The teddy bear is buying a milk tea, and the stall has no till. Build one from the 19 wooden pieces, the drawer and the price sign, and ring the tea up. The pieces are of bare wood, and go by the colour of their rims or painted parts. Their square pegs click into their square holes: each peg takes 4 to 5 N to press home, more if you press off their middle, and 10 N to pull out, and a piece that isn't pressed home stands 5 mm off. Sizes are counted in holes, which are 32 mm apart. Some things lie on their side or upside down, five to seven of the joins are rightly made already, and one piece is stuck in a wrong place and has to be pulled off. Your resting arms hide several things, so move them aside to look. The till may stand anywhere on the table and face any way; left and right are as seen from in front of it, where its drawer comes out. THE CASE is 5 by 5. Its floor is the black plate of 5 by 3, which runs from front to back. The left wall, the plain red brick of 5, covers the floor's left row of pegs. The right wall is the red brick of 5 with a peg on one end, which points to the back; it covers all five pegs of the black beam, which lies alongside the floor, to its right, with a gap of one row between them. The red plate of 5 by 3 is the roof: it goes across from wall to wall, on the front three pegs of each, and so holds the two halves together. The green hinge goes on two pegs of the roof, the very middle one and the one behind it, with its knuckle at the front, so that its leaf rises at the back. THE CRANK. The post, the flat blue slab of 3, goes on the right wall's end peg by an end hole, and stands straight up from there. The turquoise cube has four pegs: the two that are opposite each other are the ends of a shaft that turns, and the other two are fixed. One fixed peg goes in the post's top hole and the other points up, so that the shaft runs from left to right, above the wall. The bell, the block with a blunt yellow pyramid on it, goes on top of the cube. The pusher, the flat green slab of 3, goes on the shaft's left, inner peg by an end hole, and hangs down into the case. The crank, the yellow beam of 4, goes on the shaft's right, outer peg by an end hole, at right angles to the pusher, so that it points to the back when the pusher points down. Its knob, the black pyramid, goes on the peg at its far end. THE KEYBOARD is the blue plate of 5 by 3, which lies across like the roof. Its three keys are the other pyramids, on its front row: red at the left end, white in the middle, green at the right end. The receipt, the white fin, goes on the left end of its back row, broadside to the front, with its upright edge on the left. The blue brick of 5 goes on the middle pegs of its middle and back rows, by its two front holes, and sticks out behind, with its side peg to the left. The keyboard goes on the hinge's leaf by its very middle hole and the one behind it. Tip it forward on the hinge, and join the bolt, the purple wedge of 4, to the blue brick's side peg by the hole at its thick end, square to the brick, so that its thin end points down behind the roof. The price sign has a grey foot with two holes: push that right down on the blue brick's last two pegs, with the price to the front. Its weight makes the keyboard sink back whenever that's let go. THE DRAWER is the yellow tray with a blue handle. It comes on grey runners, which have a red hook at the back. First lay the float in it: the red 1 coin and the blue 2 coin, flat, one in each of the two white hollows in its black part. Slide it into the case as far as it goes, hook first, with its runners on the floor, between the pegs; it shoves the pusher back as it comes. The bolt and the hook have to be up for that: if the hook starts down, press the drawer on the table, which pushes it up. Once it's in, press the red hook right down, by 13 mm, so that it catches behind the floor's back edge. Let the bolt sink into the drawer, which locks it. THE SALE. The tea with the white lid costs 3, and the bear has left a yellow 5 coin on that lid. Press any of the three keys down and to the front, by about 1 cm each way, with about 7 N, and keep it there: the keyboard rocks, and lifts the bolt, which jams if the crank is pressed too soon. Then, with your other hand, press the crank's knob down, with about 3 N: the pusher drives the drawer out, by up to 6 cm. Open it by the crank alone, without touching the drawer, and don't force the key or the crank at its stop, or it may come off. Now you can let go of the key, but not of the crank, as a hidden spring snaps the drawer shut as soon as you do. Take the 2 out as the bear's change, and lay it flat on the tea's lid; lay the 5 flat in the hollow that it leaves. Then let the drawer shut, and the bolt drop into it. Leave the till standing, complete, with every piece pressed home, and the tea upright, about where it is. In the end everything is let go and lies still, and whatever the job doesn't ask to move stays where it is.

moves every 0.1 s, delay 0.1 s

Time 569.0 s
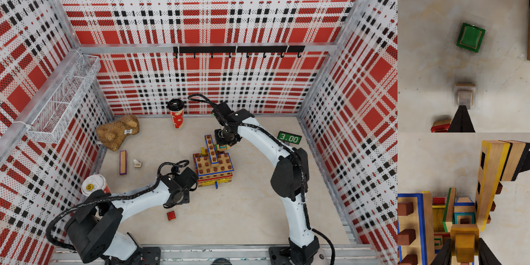C550 R531683392495594534599499517031 L479709337495595532599502510000

R500497501 L501495503
R500497501 L501495503
R499497501 L501495503
R499497500 L501495503
R499497500 L502495502
R500497501 L502496502
R500497501 L501497502
R500497501 L501498501
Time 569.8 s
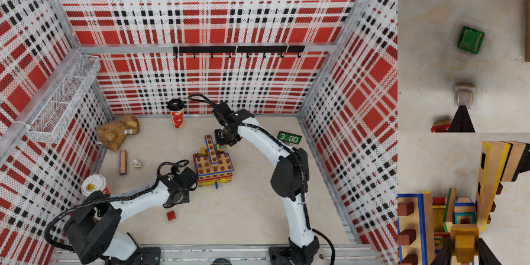C550 R531683392495594534599499517031 L479708338495594533599501511000

R500497501 L501498501
R499498501 L501498501
R499499501 L501498501
R499500502 L501498501
R500502503 L501498501
R500504504
R500506503
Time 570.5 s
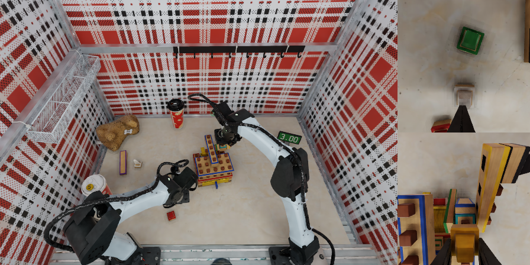C550 R530683393494594535599500517031 L479708338495594534599501511000

R500507503
R500509503
R501510502
R502511502
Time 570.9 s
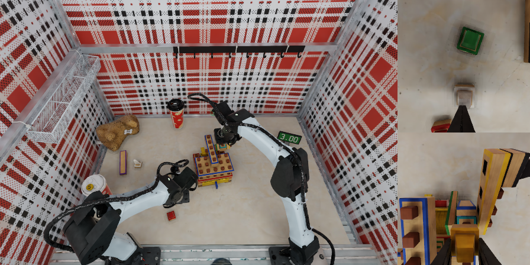C550 R530683393493593536598500518031 L479708338495594534599501511000

R502511501
R503511501
R503511501
R503512500
R503512500
R503512500
R503512500
R503512500
R503512499
R502512499
R502512499
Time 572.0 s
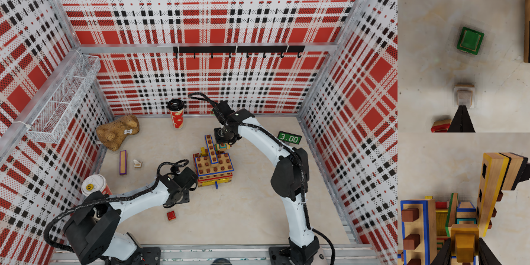C550 R530683394493593537598501518031 L479708338496594534599501511000

R502511499
R502511499
R502511499
R502511499
R502511499
R502511499
R502510499
R501508499
R500504500
hold
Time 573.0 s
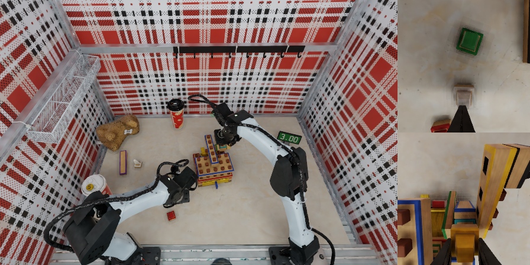C550 R530686394494594535598500517031 L479708338496594534599501511000

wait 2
R500500500
R500501500
R500502500
R501502500
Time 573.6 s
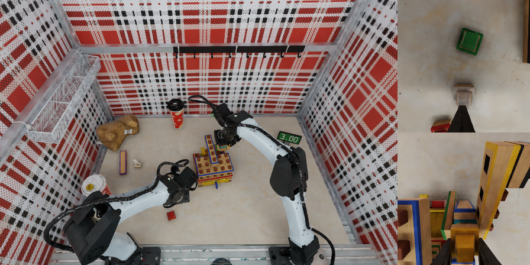C550 R530687394494594534598500517031 L479708338496594534599501511000

R500502500
hold
R500500500
R501500500500500500490
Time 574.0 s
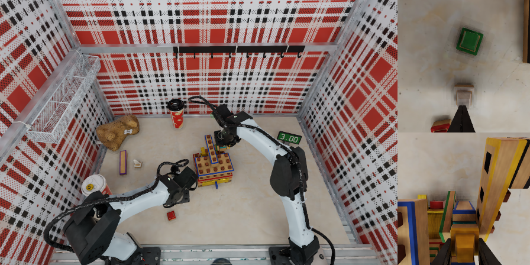C550 R531688394494594534598500517031 L479708338496594534599501511000

R501501500
R500501500
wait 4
R500503500499500499490
R500506499
R500508498
R501511497498500499490
R501513496497500499490
R501512495497500498490
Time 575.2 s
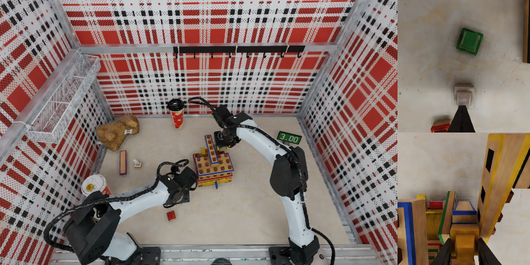C550 R530689394494594534598500518031 L479708338496594534599501511000

R500500500500500500490
hold
R500499500
hold
hold
hold
R500500500
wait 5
R500500500500500500514 L500500500500500500540
R500500500500500500508 L500501500500500500540
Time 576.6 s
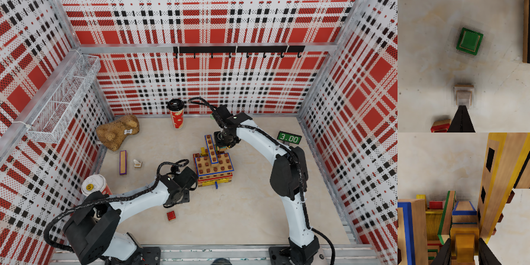C550 R530689394494594534598500518032 L479708338496594534599501511008

R500500500500500500505 L500501500499500500534
L500500500500500500511
L500501500500500500506
hold
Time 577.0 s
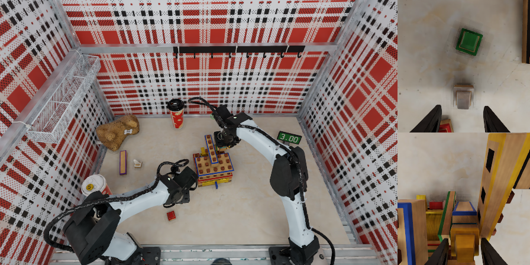C550 R530689394494594534598500518039 L479708338496594534599501511049

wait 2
R500490496
R499480492
R507471490498495500500 L500503499
R515463489498490500500 L500506499
R524468491496483500500 L500510499
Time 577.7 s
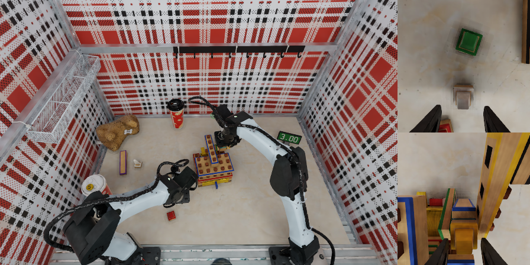C550 R531687393494595531598499521039 L480707338496594534599500510049

R531473493496478501500 L499515499
R532475495497474503500 L497520497
R538477495498473501500 L497523496
R542480495500472501500 L497522497
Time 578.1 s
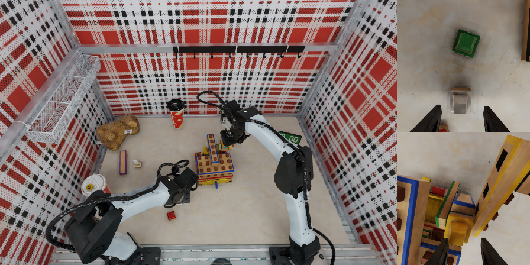C550 R537686393485596523592505539039 L480710339497594535599499510049

R542484495501472502500 L498521498
R533485493502470505500 L498519498
R523485491503468508500 L497518497
R519483489506467510500 L497515497
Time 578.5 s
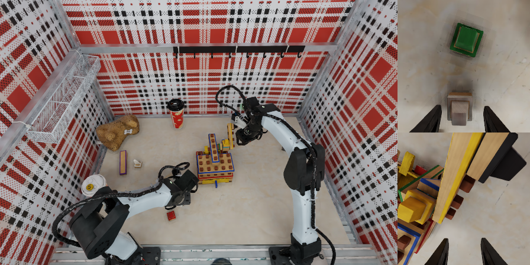C550 R553687395479596517581507558039 L480714339497594535599499510049

R518481489507468511500 L497514497
R518478490510469512500 L497511497
R518476494512470513500 L496510496
R508477492510477510500 L495510495
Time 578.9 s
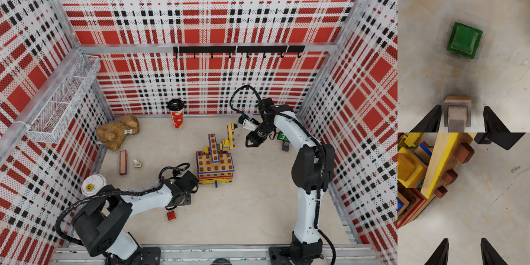C550 R562689394467594512562512578039 L481715339498593536599499510049

R505477493511479510500 L495510495497500502500
R504477491511480510500 L494510494497500502500
R504477491511481510500 L494510494497500502500
R503476494510486508500 L494509494497500502500
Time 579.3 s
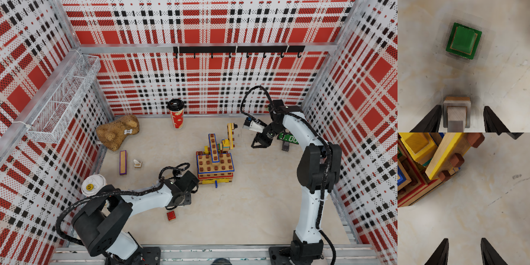C550 R567688393458590511545510589039 L481715339498593536599498510049

R502476495510489507500 L495509494497500502500
R499476494509490507500 L495509494497500502500
R500477493509490507500 L495509494497500502500
R501477494509490507500 L495509494497500502500
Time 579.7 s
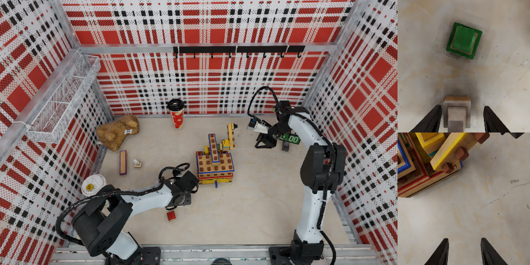C550 R570688393453588512536507593039 L481716339498593536599498510049

R504477494509491507500 L494509494497500502500
R503477494508492507500 L495508495
R499477493507493506500 L496507496
R495477493505495505500 L497506496
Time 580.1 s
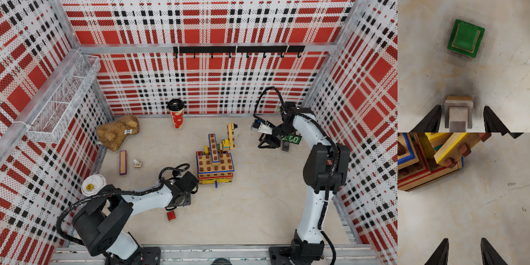C550 R574688393449585513529503596039 L480716339497594535599499510049

R492478493504497505500 L497506496
R492478493503498504500 L497506496
R493479493503498504500 L497506496
R493479493503499504500 L497506496
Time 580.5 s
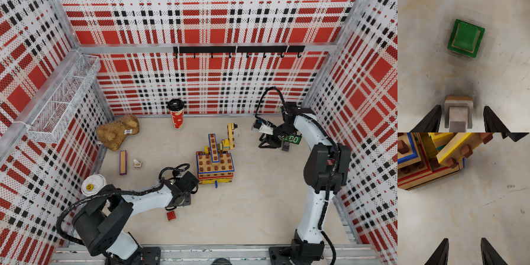C550 R574687393448584513527502596039 L480716339497594535599499510049

R493479493503499504500 L497506496
R494478493503499503500 L498504497
R494478494503499503500 L500502498
R494478494503499503500
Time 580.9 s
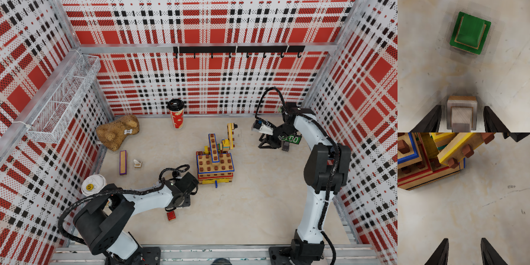C550 R573688393447584513526502596039 L479718338496594534599501510049

R494478494503499503500
R494478494503499503500
R494478494503499503500
R494481495502499503500
R496488496
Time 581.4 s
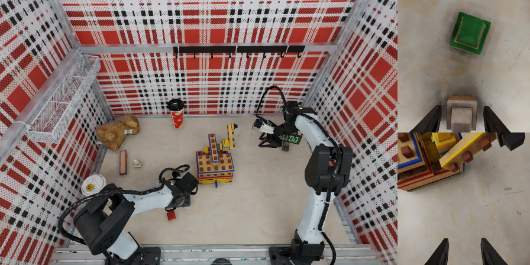C550 R573684393447583515526499597039 L479718338496594534599501510049

R497497497
R499501498
R499501499
hold
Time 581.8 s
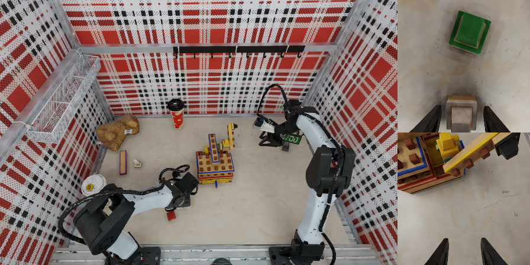C550 R572682392445582516526498597039 L480718338496594534599500510049

hold
hold
hold
hold
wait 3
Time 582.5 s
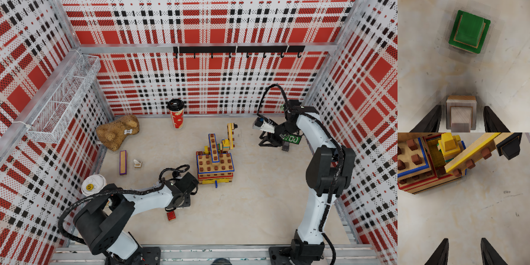C550 R572681392445582515526499597039 L480718338496594533599500510049

R500502501
R500503500
R500503500
R500504500
R500504500
R500504500 L500500500500500500468
